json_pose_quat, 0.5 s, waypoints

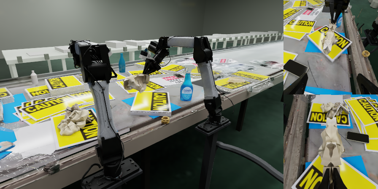R 391 -132 240, 10 72 -68, 99 -8 6, 8. L 384 102 277, 5 -86 -50, -100 -6 1, 90. Camera -490 542 534, 75 -56 -36, -60 -80 0
{"right": {"position": [0.391, -0.132, 0.240], "rotation": [0.249, -0.667, -0.629, -0.312], "gripper": 0.008}, "left": {"position": [0.384, 0.102, 0.277], "rotation": [0.345, 0.634, -0.592, 0.359], "gripper": 0.090}}

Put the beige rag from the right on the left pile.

{"right": {"position": [0.385, -0.123, 0.249], "rotation": [0.283, -0.652, -0.623, -0.326], "gripper": 0.000}, "left": {"position": [0.382, 0.098, 0.285], "rotation": [0.339, 0.623, -0.600, 0.371], "gripper": 0.091}}
